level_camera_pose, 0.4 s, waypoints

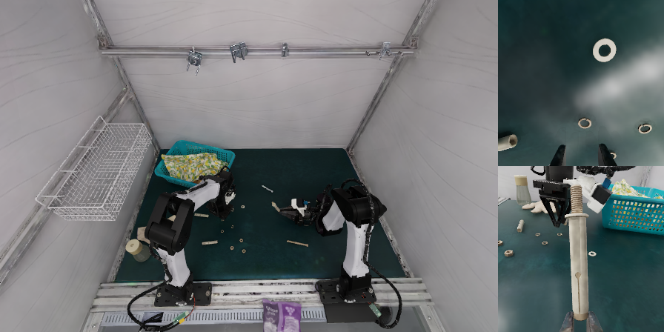R 151 824 433, -99 10 14, 14 -7 99, 10. L -119 843 419, 0 100 -1, 87 0 -48, 24. Camera 882, 0 76 65, 100 -1 0
R538706358401510514514493599010 L470711355500600499587500452024

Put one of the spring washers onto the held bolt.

R538706358401510514514493599000 L470716354500600499588500452024
